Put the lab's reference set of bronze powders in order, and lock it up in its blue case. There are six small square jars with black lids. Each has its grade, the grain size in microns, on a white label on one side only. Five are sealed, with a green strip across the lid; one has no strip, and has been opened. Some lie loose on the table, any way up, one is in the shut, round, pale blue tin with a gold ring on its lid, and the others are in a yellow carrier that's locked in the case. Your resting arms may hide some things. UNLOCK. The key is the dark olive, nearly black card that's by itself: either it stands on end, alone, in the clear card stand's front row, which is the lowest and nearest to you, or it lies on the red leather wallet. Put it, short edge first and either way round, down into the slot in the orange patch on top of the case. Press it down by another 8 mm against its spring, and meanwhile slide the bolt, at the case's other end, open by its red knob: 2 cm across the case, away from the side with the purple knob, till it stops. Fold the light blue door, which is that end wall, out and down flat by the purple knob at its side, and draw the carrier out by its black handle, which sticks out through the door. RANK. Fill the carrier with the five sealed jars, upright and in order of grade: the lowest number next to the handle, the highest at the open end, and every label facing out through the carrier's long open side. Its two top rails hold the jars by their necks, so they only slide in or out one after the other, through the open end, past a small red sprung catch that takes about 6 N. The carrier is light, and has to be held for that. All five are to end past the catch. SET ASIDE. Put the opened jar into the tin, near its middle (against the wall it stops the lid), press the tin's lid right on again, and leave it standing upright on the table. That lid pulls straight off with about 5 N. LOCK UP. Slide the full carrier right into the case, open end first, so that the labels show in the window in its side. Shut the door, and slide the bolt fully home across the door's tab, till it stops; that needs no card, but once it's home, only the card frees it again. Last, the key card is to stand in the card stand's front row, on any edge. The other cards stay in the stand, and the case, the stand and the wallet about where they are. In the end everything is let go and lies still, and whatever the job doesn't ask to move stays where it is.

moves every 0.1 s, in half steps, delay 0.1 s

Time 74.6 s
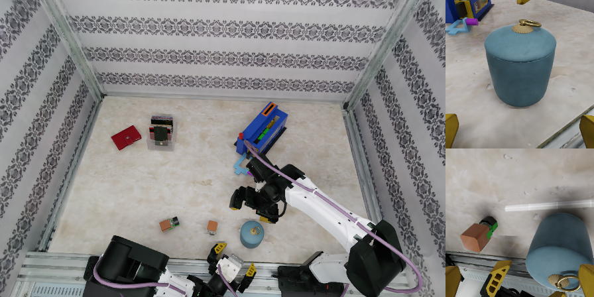C558 R523711321464593495591534475087 L515727293554529579583500444092

R545494450476552453500
R551490479488534469500
R543488488493520476500
R540486490495512480500
R538486490495508480500
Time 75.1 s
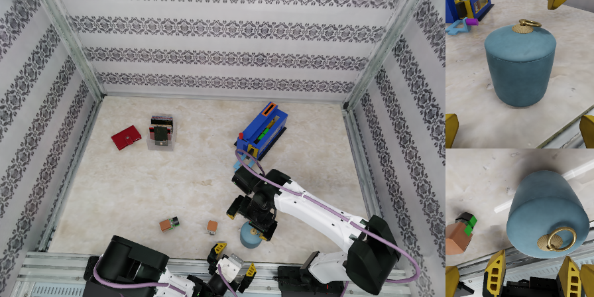C558 R523712310479597487584510446089 L515727293554529579583500444092

R535488488495504482500
R529494484493502486500
R525498483493500490500
R517498485496500494500
R509498489
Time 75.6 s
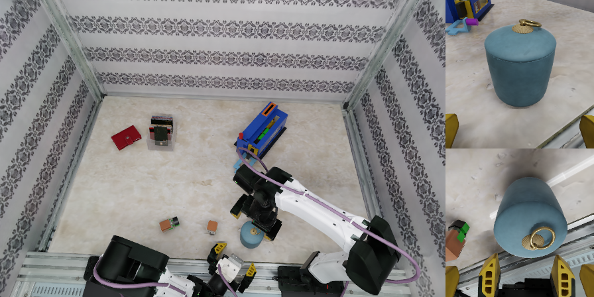C558 R526710310486598486582504443089 L515727293554529579583500444092

R504498494
R500498496
hold
hold
hold
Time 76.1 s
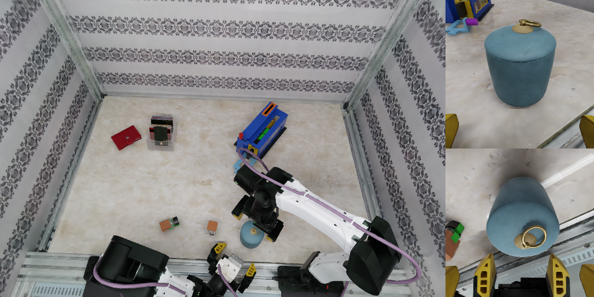C558 R527710309487598486582503443089 L515727293554529579583500444092

hold
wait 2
R500516498 L509502512
R502530498 L517504523
R500542498 L534506544
R492544506 L549510556
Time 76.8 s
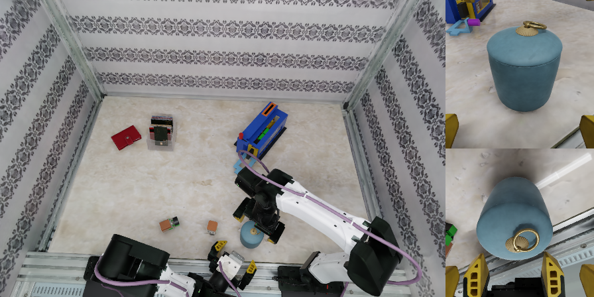C558 R529712307489598484582500443089 L516727296553529580583500445092

R487542511504500506500 L553514553
R483540515506500508500 L556518541502506500500
R483536515506500508495 L560510529500508496495
R483534515504500506495 L561506527500508494495
R483524515504500506500 L547504518500506494500
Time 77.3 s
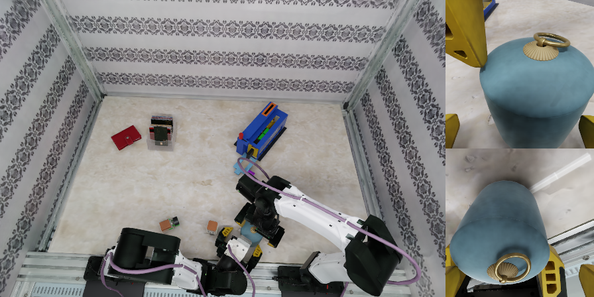C558 R530719306489598484582500443088 L521729307551531581584502446091

R489520511 L532504508502504494500
R492516506 L526504499502504494500
R492514506 L524504497500504494500
R492514506 L522506497500504494500
R494514506 L522506497500504494500
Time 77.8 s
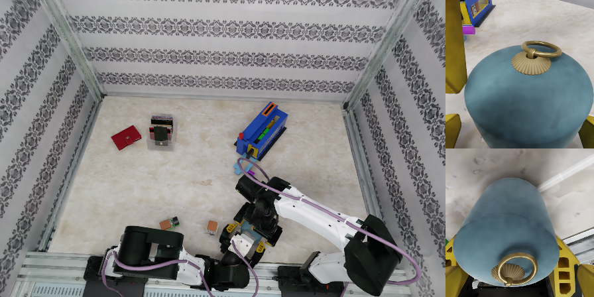C558 R529720308487598486582503443085 L524728310552530580583502445088

R494512504500500500495 L520504495500502496495
R496512502500500500495 L514498495500502496495
R498504500500500500494 L508496498500502496494
R500500500500500498494 L502500498500500498494
R502498500498500498494 L498504500500500500494
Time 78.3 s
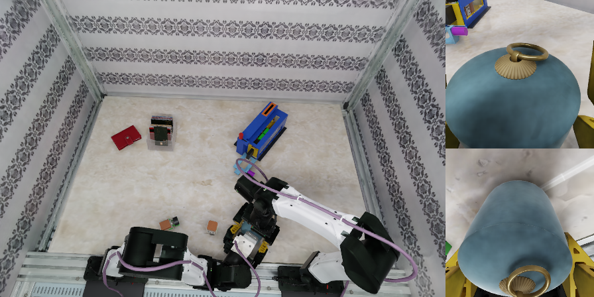C558 R528722308486598486582504443078 L527729309554529579583499444081

R502498498498500498494 L498504500500500502494
R502496498500500500494 L498502498500500502494
R502496498500500500494 L498502498500500502494
R502496498500500500495 L498502498500500502494
R502496498500500500495 L498502500500500502495
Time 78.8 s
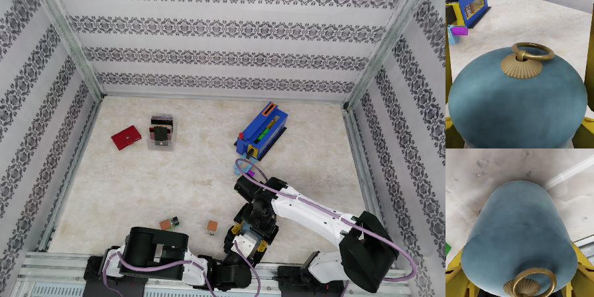C558 R528722308486598486582503443074 L527729310554529579583499444075

R502496498500500500507 L498502500500500502495
R502496498 L494516500498500502507
R502496500 L492528498494500504500
R502496500 L492528498494500504500
R502496498 L492528498494500504500
